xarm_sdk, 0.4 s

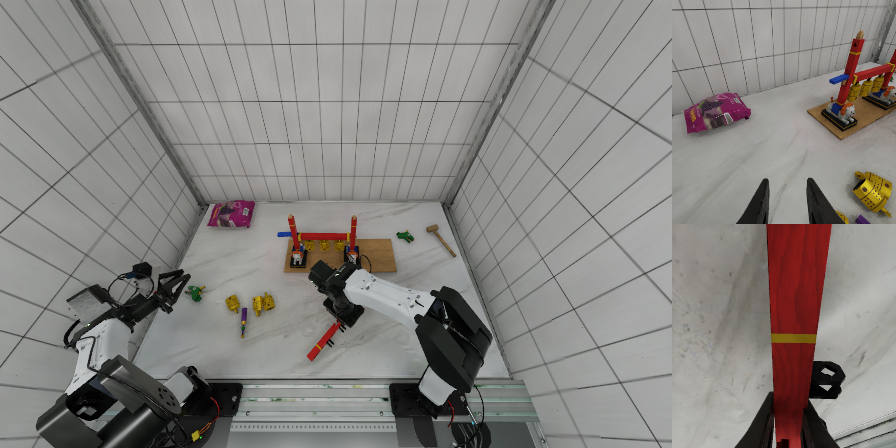R 199 -79 57, 0 -1 -100, -65 -76 1, 18. L 268 372 193, 85 -48 -21, -49 -87 0, 29. Camera -47 -62 794, 64 1 -77, 0 -100 -1
right.set_servo_cartesian([198.8, -78.9, 57.1, 179.6, -0.6, -40.8])
right.set_gripper_position(164)
left.set_servo_cartesian([268.0, 371.9, 193.3, 179.9, -77.7, -29.5])
left.set_gripper_position(268)

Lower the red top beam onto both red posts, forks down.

right.set_servo_cartesian([201.5, -76.1, 60.0, 180.7, -0.7, -40.7])
right.set_gripper_position(34)
left.set_servo_cartesian([269.1, 369.3, 192.0, 180.6, -77.5, -30.5])
left.set_gripper_position(270)
